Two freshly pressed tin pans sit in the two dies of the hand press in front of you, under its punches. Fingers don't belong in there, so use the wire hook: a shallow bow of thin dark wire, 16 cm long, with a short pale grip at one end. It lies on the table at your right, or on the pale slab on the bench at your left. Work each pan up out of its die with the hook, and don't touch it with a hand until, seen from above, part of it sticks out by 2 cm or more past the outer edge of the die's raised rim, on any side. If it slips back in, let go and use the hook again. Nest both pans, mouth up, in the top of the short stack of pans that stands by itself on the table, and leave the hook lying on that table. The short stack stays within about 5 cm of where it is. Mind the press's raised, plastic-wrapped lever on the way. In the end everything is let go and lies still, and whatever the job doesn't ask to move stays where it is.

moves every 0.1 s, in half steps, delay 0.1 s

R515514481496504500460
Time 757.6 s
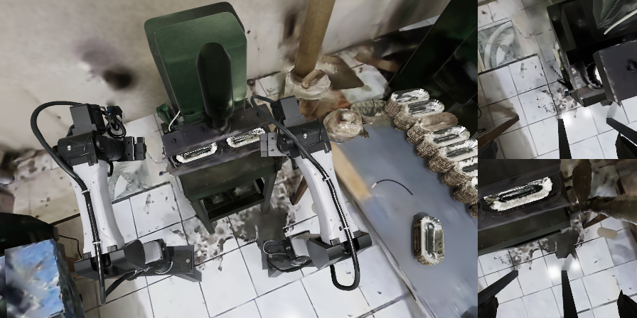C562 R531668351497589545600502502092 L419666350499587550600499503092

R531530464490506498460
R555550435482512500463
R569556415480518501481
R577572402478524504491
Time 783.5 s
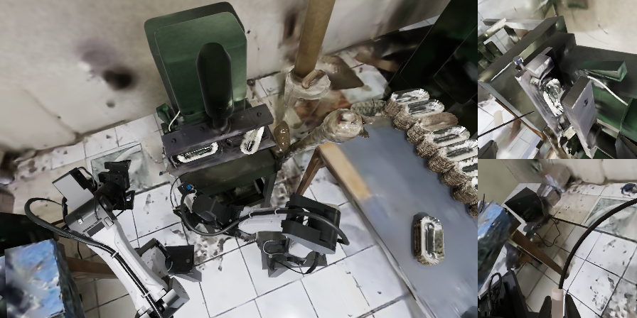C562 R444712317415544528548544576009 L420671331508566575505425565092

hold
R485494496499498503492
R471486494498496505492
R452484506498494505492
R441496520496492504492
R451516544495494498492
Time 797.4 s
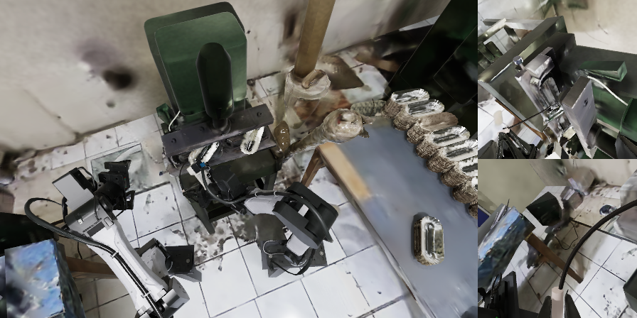C562 R451711332407534512530554579009 L420671331508566575505425565092

R499506494
R499508494
R499508494
R499506494
R500506496
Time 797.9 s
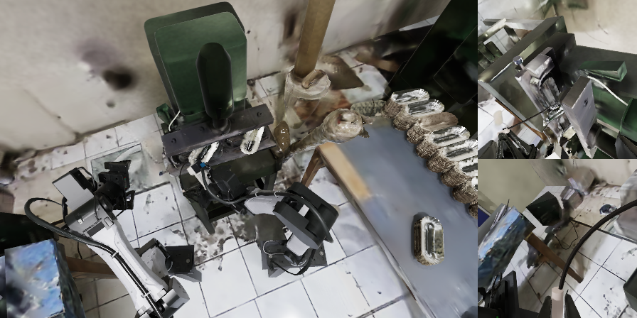C562 R451711332407534512530554579009 L420671331508566575505425565092

R500504496
R498504496
R499504498
hold
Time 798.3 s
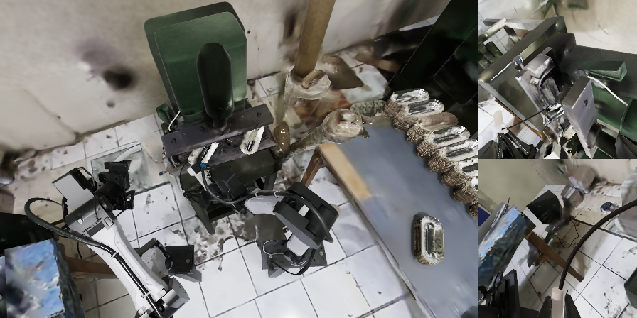C562 R451712332407534511529555578009 L420671331508566575505425565092

hold
R496504496
R494504492
R489506483
R482506473
R475506463
R474504466
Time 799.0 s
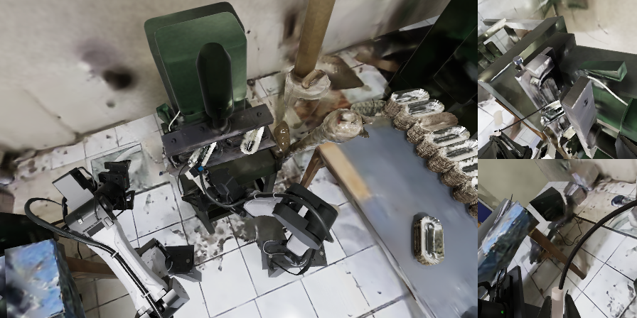C562 R450712327407535508527555579009 L420671331508566575505425565091

R480504477499508498492
R487502482499510498492
R490498485500510500492
R493496486500508500492
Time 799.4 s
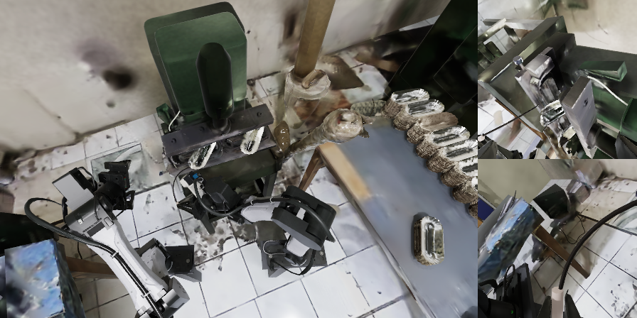C562 R446713321407536507527555579009 L420671331508566575505425565091

R493490490501508502492
R494484492502508504492
R493484490502506504492
R495482489502506504492
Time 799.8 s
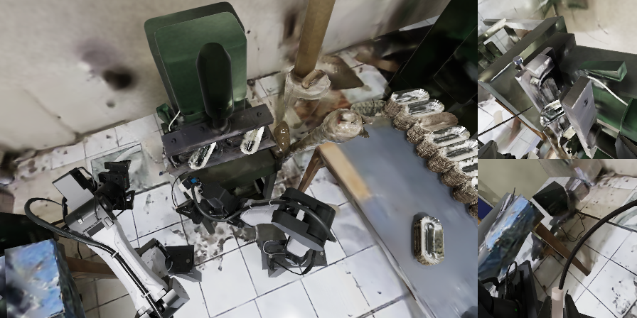C562 R446714318407537508528555579009 L420671331508566575505425565091

R495482489502506504492
R497484495502506504492
R498488501501506502492
R500490504501506502492
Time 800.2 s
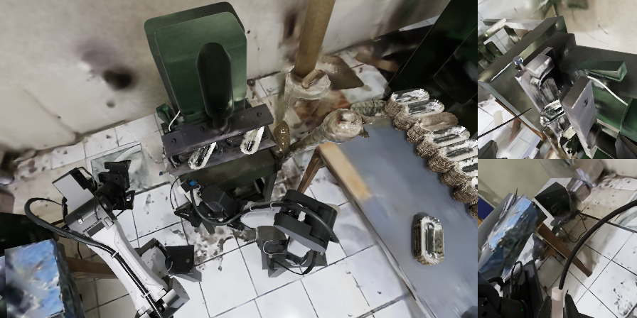C562 R445713316407536508528555579009 L420671331508566575505425565091

R499490503501506502492
R499488503501506502492
R499488503502506504492
R500490504
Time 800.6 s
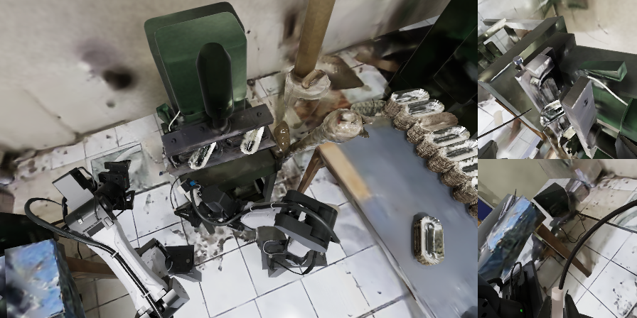C562 R445712316407536509529554579009 L420671331508566575505425565091

R500496504
R499496503
R498496501
hold
